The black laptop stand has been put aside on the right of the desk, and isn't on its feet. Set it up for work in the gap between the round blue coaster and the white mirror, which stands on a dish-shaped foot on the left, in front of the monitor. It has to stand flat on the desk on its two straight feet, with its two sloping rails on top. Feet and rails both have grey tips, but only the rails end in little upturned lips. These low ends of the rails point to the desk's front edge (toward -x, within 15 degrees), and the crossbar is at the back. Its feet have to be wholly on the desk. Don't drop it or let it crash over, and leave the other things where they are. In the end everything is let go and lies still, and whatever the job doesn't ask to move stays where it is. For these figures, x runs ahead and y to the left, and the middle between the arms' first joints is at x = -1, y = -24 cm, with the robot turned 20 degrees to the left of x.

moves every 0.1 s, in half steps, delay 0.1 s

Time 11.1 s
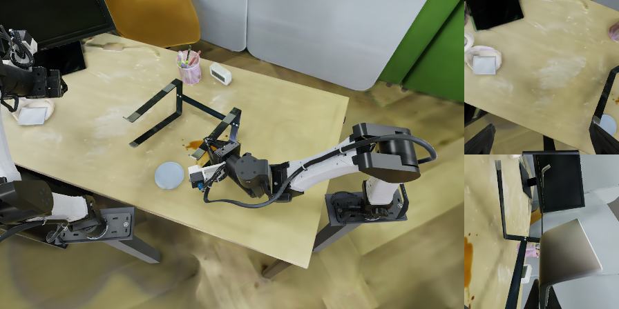C565 R480692350432512573508403523004 L383665374498588548600500505092

R482452485502496516496
R482454485502498516496
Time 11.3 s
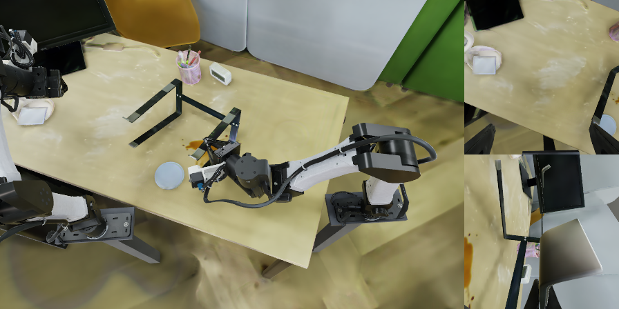C565 R479692350432511572509403523004 L383665374498588548600500505092

R486460488502498514496
R491474493500498510496
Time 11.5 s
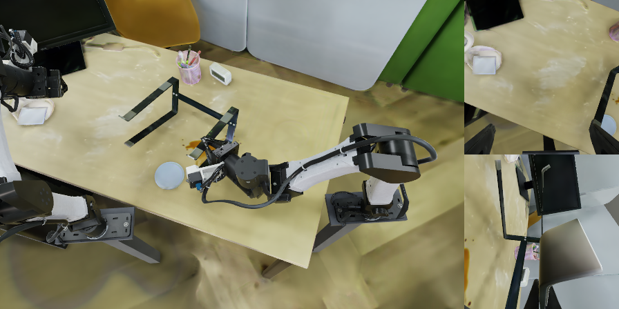C565 R477688348431507572513403523004 L383665374498588548600500505092

R498492498
hold
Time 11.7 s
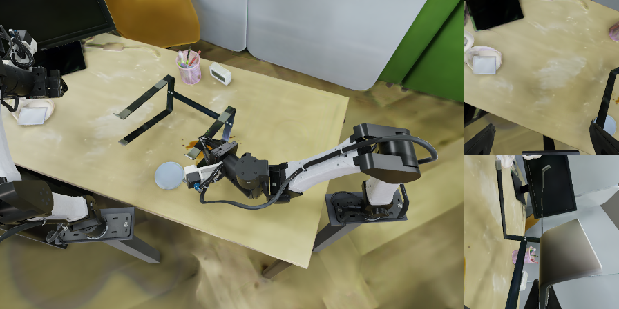C565 R477687348430506571514404522004 L383665374498588548600500505092

hold
R476498508502500500496
R451498515504498499496
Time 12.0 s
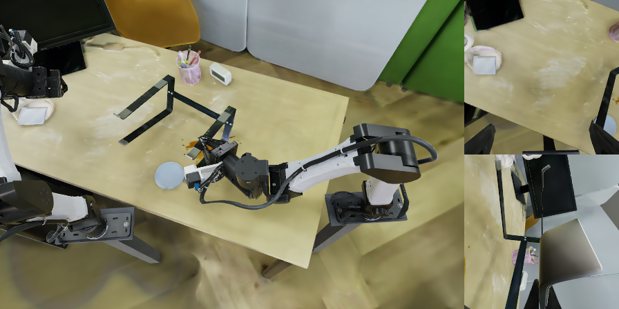C565 R476687348430506571514404522004 L383665374498588548600500505092

R428500521509496497496
R421504524511492494496
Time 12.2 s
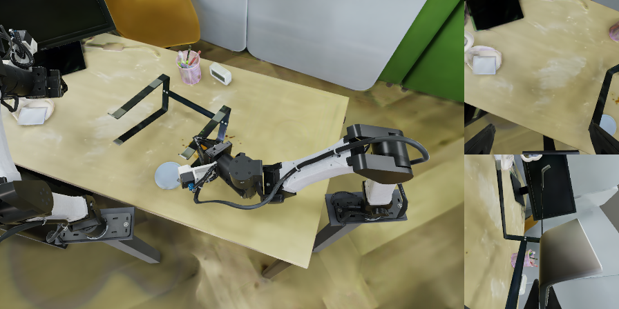C565 R470686348430505571514403521004 L383665374498588548600500505092

R425504529513490492496
R424504533515488492496
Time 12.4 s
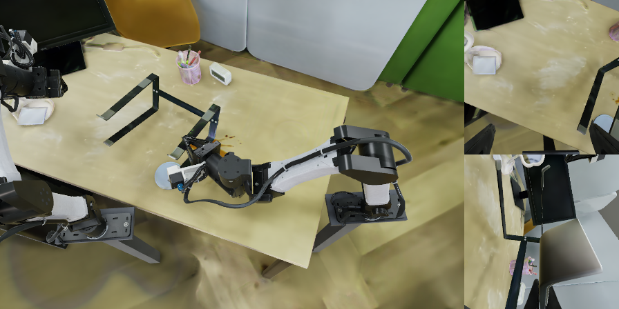C565 R463687349428504569512402518004 L383665374498588548600500505092

R420504532518486491496
R423506529518486491496
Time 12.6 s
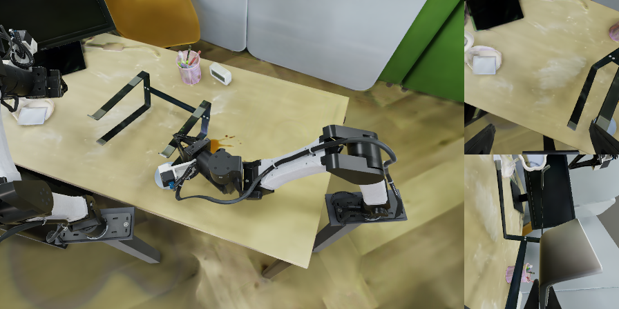C565 R457688352427503568510402515004 L383665374498588548600500505092

R421508526520484491496
R419510526520484491496
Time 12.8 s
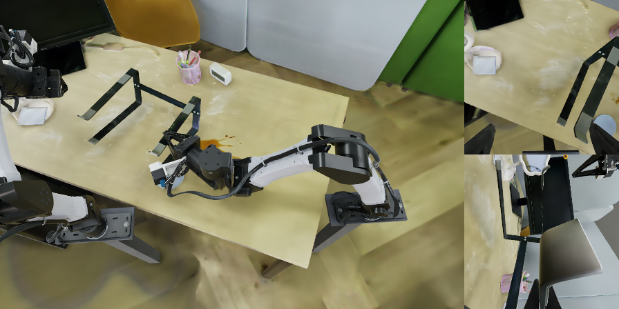C565 R450688354425501566508401511004 L383665374498588548600500505092

R423512527520484491496
R423516527522484489496
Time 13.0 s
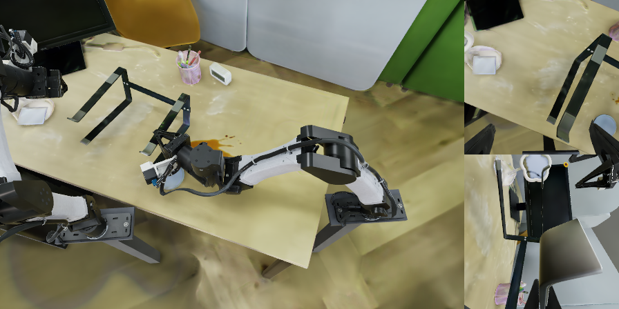C565 R444690355422499563507400507004 L383665374498588548600500505092

R421518526522484487496
R427520525520484487496
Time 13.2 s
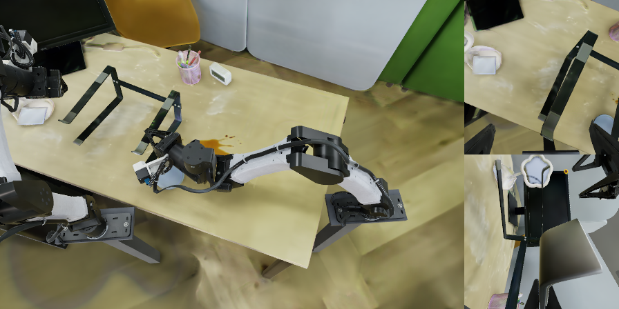C565 R437691357420498561504400502004 L383665374498588548600500505092

R429526525522484487496
R427528527524482490496
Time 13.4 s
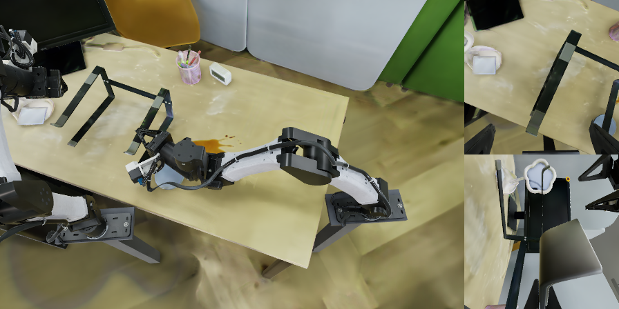C565 R431694358418497558501400497004 L383665374498588548600500505092

R433528526524482490496
R439540525520486489496
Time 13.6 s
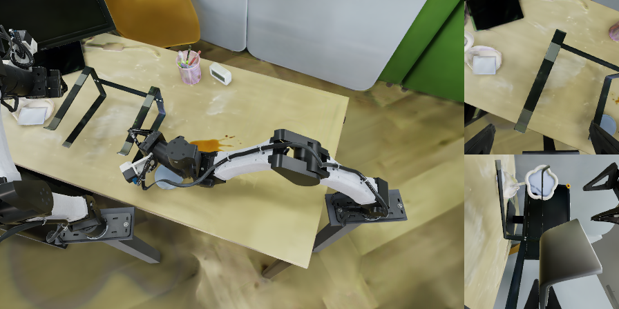C565 R425696360416496554500400492004 L383665374498588548600500505092

R442544523515488492496
R446544522513490494496
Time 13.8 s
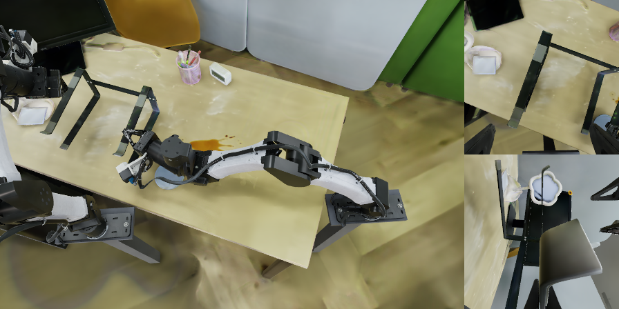C565 R420700361415495552498401488004 L383665374498588548600500505092

R465530517509492495496
R477526517507494497496
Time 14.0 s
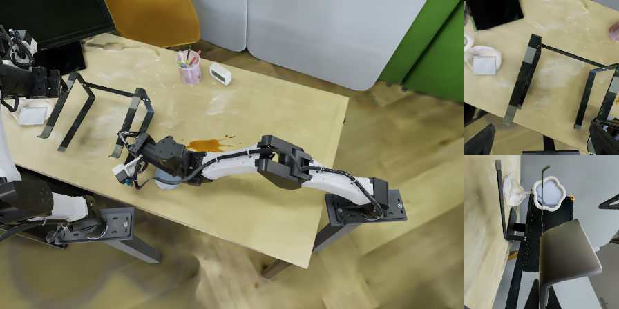C565 R416706362413496550496401486004 L383665374498588548600500505092

R483520518
R487516520
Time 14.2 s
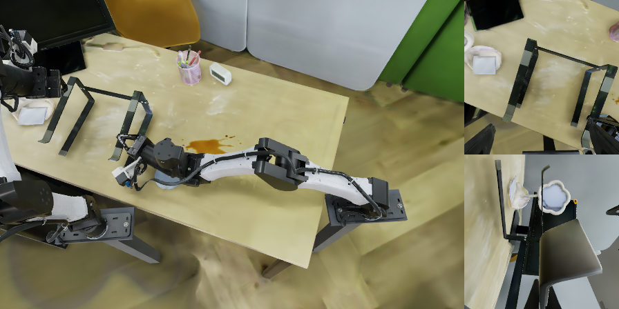C565 R414708362413496549497401485004 L383665374498588548600500505092

R491520521
R493522521
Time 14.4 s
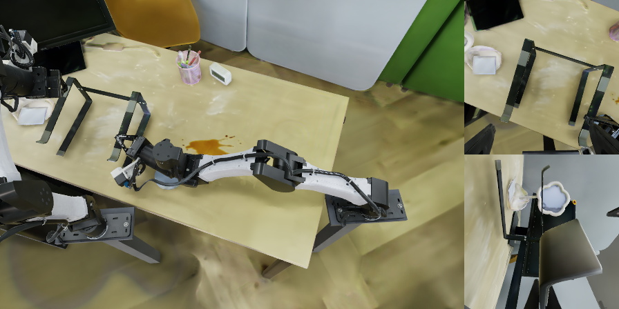C565 R413709362413495549497401485004 L383665374498588548600500505092

R495516519
R497512518
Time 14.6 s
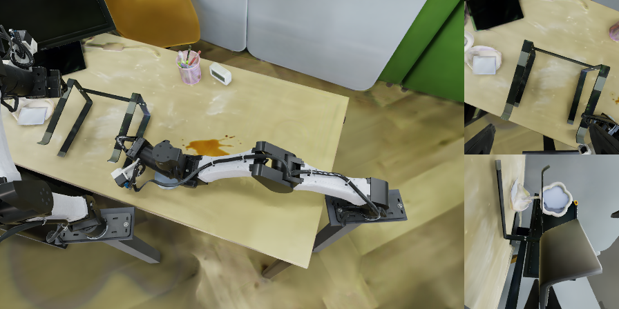C565 R413712362413496549497401485004 L383665374498588548600500505092

R499508518
R499508518
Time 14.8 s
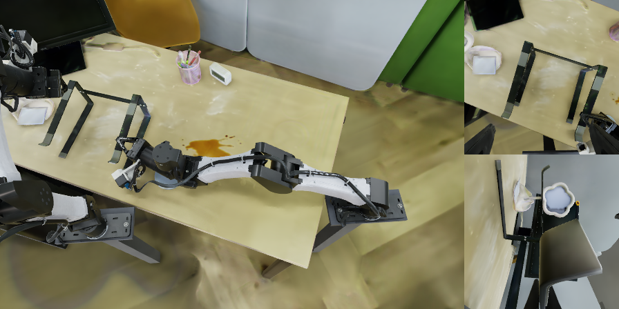C565 R413713362413496549496401485004 L383665374498588548600500505092

R499512518
R499512518
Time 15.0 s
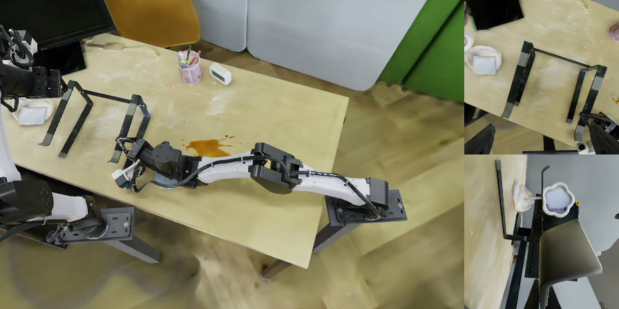C565 R412713362413495549497401485004 L383665374498588548600500505092

R502512516
R502512516
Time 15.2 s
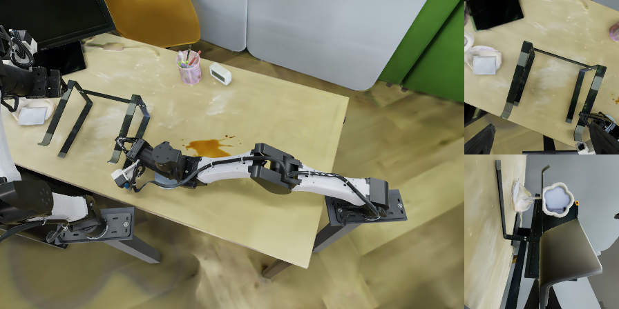C565 R412713362413495549497401485004 L383665374498588548600500505092

R502514516
R502512516
R502512516
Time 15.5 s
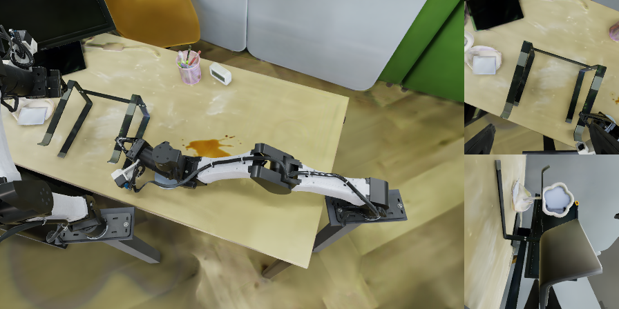C565 R412713362413495549498401485004 L383665374498588548600500505092

R503512517
R504512515
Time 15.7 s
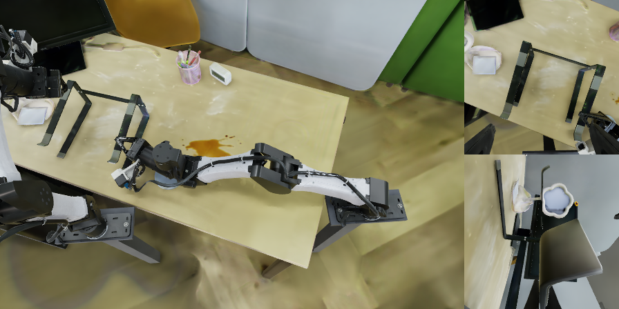C565 R412713363412494548498401484004 L383665374498588548600500505092

R502512510
R503512507
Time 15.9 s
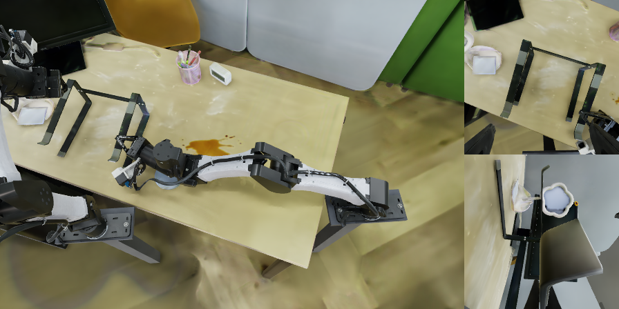C565 R412713364412494548498401484004 L383665374498588548600500505092

R502512502
R500512500
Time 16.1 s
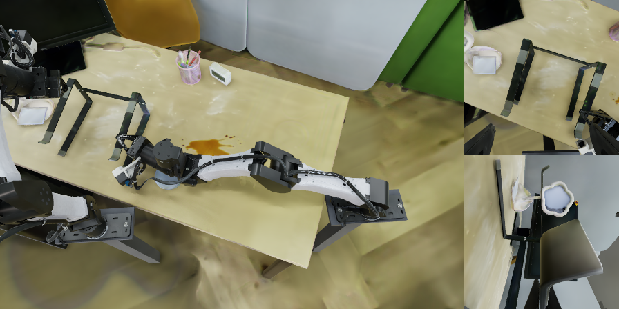C565 R412713364412494548498401484004 L383665374498588548600500505092

R500512500
R500510500
R500510500
R500510500
R500510500
R500510500
R500510500
R500510500
R500510500
R500510500
R500510500
R500508500
R500510500
R502508500
R500508500498500498540
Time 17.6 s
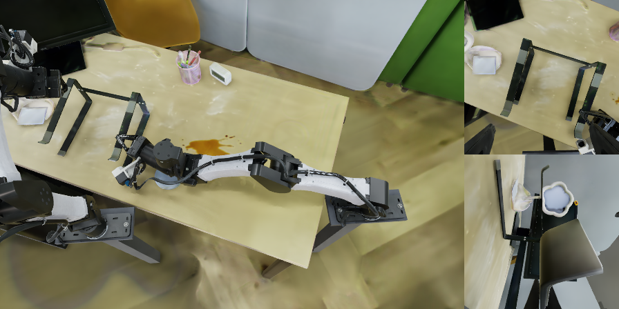C565 R412713364412494548498401484004 L383665374498588548600500505092

R500508500498500498540
R500506498496500499528
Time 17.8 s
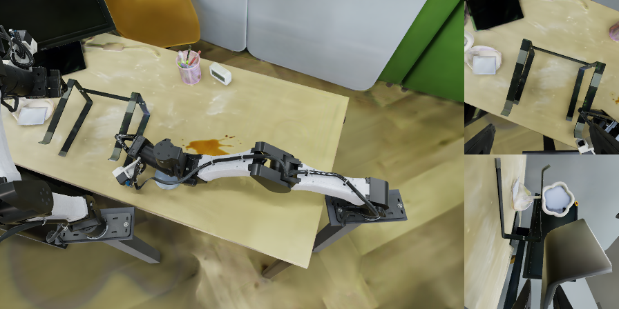C565 R413714365413495548496402482043 L383665374498588548600500505092

R499496496493500503505
R499492494493500503500
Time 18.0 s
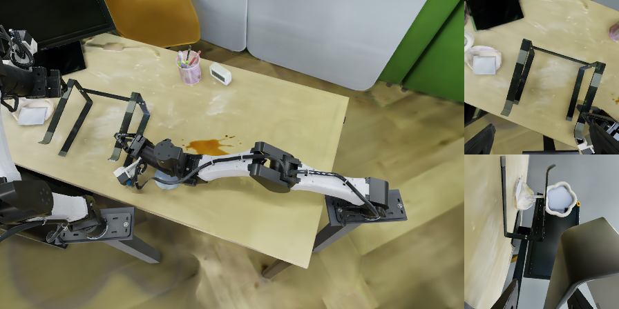C565 R413715365413495548495402482047 L383665374498588548600500505092

R499492494493500503500
R499492494495500503500
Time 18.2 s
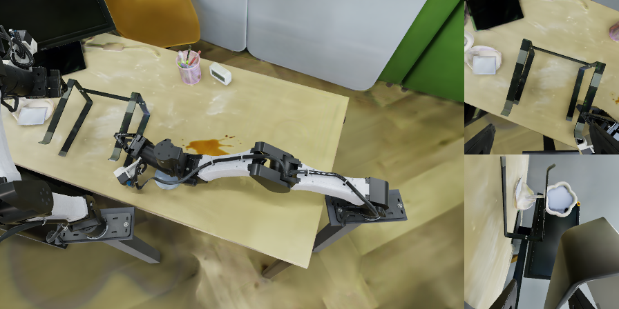C565 R413715365413495548495402482047 L383665374498588548600500505092

R501490496
R511484492497500504540
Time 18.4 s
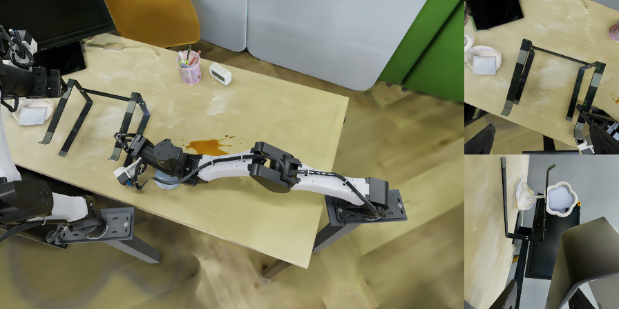C565 R413715365413495548496402483047 L383665374498588548600500505092

R522480487498500502540
R544462474500500502519
